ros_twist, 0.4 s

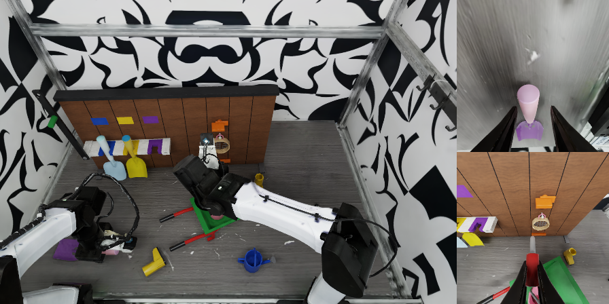R 339 -17 238, 86 3 -51, 4 -100 0, 16. L 164 302 35, -2 3 -100, -100 3 2, 53. Camera -127 -58 870, 63 -2 -78, 0 -100 2

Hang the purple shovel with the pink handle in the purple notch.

right_twist: {linear: {x: 0.000, y: 0.000, z: 0.000}, angular: {x: 0.00, y: 0.00, z: 0.00}}
right_gripper: {position: 0.002}
left_twist: {linear: {x: -0.001, y: -0.001, z: -0.014}, angular: {x: 0.01, y: 0.00, z: 0.01}}
left_gripper: {position: 0.054}
